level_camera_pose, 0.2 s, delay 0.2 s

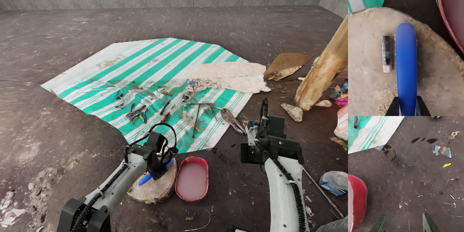R 264 578 325, 2 89 46, 100 1 -7, 40. L -90 700 326, 10 96 25, 61 14 -78, 20. Camera 813, -2 73 68, 100 3 0
R566645331502589546600501493040 L477675332510596525561514422020

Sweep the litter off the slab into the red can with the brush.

L489672301511599504557496418000
